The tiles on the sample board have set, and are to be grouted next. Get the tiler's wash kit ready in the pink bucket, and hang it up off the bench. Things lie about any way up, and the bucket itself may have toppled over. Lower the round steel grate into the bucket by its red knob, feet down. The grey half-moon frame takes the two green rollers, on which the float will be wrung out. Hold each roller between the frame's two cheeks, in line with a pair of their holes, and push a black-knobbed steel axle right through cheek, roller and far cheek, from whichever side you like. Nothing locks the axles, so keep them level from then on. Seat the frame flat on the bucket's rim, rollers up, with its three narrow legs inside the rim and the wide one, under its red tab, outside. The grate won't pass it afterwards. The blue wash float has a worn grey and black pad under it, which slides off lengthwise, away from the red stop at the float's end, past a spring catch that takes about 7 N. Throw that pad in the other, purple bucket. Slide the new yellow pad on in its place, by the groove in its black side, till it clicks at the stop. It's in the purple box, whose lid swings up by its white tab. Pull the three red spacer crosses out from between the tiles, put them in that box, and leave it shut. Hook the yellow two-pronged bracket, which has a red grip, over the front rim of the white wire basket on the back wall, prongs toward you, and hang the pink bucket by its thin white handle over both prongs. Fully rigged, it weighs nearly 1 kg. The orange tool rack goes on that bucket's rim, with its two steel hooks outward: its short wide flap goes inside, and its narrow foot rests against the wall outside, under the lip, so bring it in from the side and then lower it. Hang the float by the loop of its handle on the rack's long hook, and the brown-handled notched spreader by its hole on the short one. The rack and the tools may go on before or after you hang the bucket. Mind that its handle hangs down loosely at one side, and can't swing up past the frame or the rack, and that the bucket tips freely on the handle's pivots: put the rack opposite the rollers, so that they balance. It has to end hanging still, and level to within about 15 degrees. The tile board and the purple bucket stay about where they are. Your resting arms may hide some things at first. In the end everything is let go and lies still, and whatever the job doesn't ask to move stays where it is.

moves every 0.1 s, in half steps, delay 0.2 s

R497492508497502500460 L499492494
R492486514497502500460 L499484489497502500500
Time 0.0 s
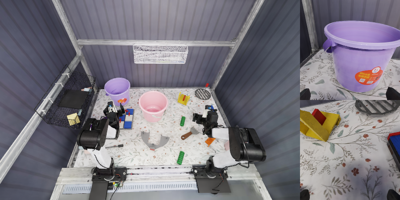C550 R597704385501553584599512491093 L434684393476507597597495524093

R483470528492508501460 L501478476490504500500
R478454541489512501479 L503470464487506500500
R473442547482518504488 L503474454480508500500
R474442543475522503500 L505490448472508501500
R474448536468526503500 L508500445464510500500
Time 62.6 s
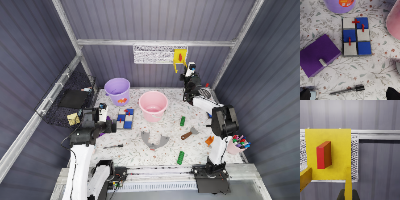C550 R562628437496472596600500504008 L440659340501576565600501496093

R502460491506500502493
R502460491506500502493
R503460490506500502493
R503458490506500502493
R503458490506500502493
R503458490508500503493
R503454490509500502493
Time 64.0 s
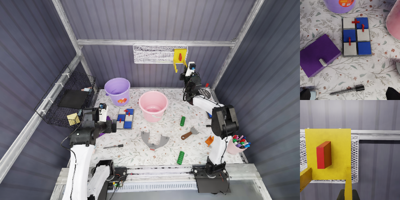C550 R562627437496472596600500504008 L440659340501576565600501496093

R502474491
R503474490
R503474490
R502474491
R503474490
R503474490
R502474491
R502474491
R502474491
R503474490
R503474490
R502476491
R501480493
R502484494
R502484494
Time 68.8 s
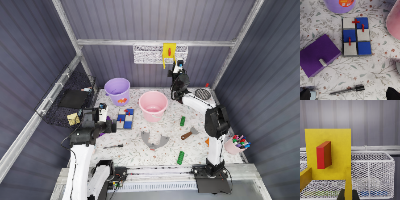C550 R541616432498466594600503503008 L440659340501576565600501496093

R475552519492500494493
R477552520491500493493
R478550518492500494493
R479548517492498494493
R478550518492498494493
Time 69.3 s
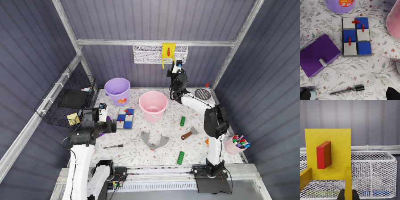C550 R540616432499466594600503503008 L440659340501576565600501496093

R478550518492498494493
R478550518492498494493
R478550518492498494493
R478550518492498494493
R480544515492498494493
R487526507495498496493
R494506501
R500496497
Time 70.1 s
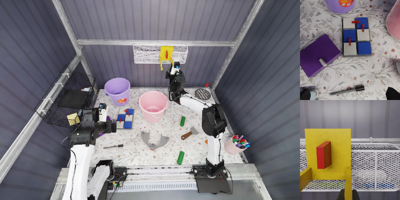C550 R537623435497470595600501503008 L440659340501576565600501496093

R500496497
R500496497
R500496497
R500496497
R500496497
R500496497
R500496497
R500496497
R500496497
R500498497
R498500499
R498506499
R499512502
R496520502
R496530505
R495540506
R494550508
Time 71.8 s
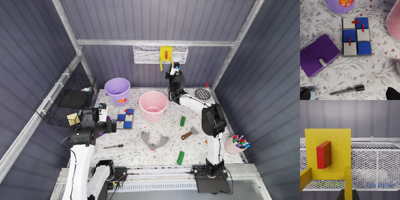C550 R537622434497468595600501503008 L440659340501576565600501496093

R493548509
R494548508
R495546506
R495542506
R495544506
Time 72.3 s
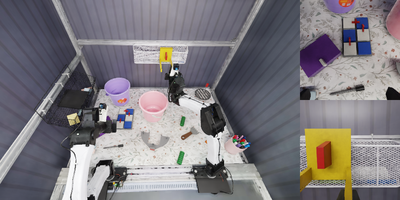C550 R537625435497468595600501503008 L440659340501576565600501496093

R497546508
R497544508
R497546508
R495544506494500498493
R495544506494500498493
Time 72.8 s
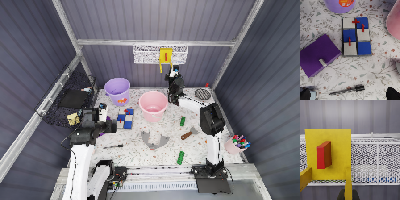C550 R537626435498467594600502503008 L440659340501576565600501496093

R498544506494500498493
R496544505492500497493
R498544506492500497493
R498544506492500497493
R496544505492500497493
R496544505492500497493
R498544506492500497493
R496544505492500497493
R496544505492500497493
R496544505492500497493
R498544506492500497493
R500500500500500500493
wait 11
R500498500
R499496502
R499492502498500499493
R499486504
R499482507494500498493
R501478508
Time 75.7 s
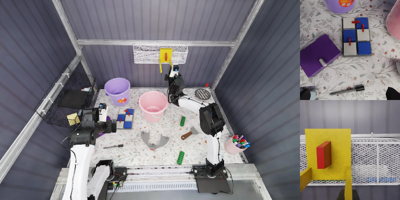C550 R537626435498467594600502503008 L440659340501576565600501496093

R503480510
R504484511
R505486509
R507490511
R507496511
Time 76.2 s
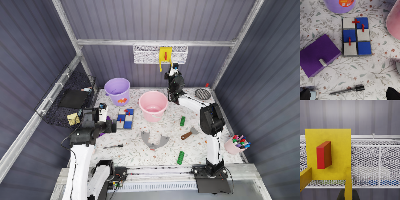C550 R536624436497469595600501503008 L440659340501576565600501496093

R505496509
R505498509
R507498508
R507500508
R507500508
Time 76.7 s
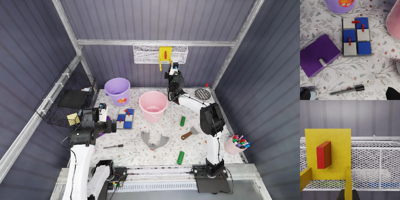C550 R536623436497469595600501504008 L440659340501576565600501496093

R507500508
R507500508
R507500508
R504500508
R502500504
R502502504
R502506504
R503506505
R503506505
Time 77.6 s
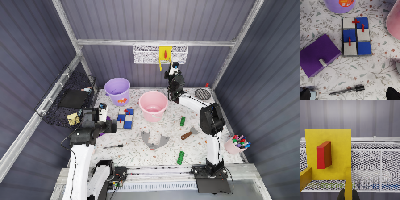C550 R536623436496469595600501504008 L440659340501576565600501496093

R502504504
R502504504
R503506505
R503504505
R503506505
R503508505
R503516505
R503524505
R503530505
R503540505
R503538505
R503542505
R503542505
R505540504
R505542504
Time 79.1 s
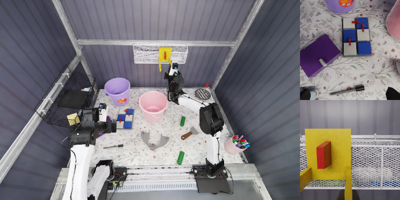C550 R535625437496468595600501504008 L440659340501576565600501496093

R505544504
R505538504
R505536504
R506532502
R506530502
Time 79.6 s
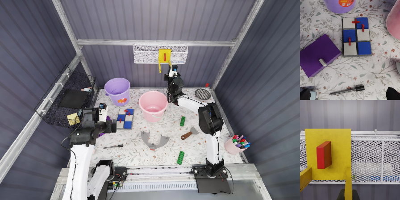C550 R535628437496468595600501504008 L440659340501576565600501496093

R506528502
R505528504
R505528504
R505528504
R505528504
R505528504
R505528504
R505526504
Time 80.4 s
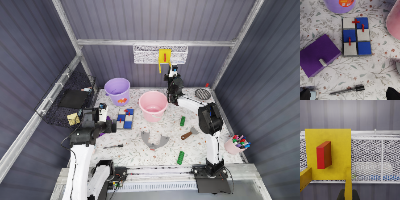C550 R535629436496468595600501504008 L440659340501576565600501496093

R505516504
R503508502
R503508502
R503508502
R503508502
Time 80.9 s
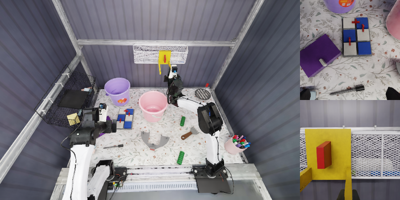C550 R536631437496468595600501504008 L440659340501576565600501496093

R503508502
R503508502
R503508502
R503508502
R503506502
R500506503
R500506503
R500506503
R500506503
R499506502
R499506502
R500506503
R499506502
R499506502
R499506502497502498514
R500506503497502498514
R499506502497502498512
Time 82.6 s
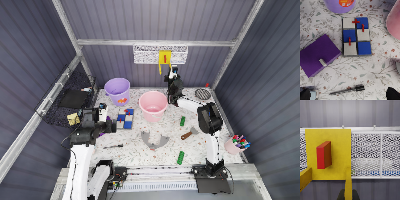C550 R536631437497468595600502504009 L440659340501576565600501496093

R500508503
R500508503
R500510503495500496500
R500510503495502496500
R498510503495500496500
R498510503495500496500
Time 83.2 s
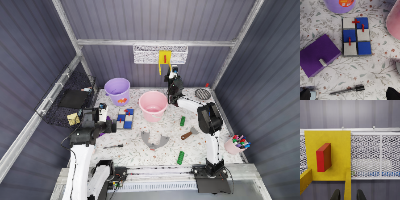C550 R536630437497467594600502504021 L440659340501576565600501496093

R498510503495500496500
R496510502495500496500
R496510502495500496500
R496510502495500496500
R496512502495500496500
R496510502495500496500
R498510503495500496500
R496510502495500496500
R496510502495500496500
R496510502495500496500
R496498492497500498500 L505498507498498499460
R496484479500500500500 L510496516496496499460
R496490469 L523490536492488497473
R499490456 L532484556487480495492
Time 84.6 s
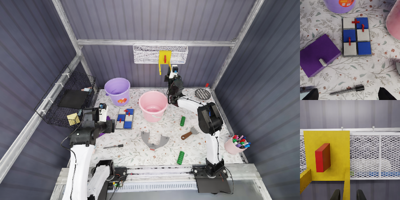C550 R536631437497468595600502504021 L441659340502576564600501496064

R504478447504500501500 L538484568484472495500
R500464442508500503500 L538486568484464495500
R500456442509500505500 L536490558485464496500
R500452444509502505500 L538492552487462497500
R504454447508502503500 L540492552487464497500
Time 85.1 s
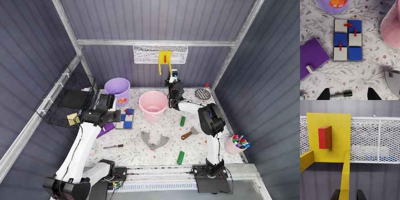C550 R537637432495472596600500505021 L451658353501583555600498502047

R502456448506504502500 L545498550484466498500
R503450451506504502500 L547506547484466498500
R501446450506502502500 L549510541481466498500
R501444453504502501500 L549512538483468499500
R503446454 L550518537480468500500
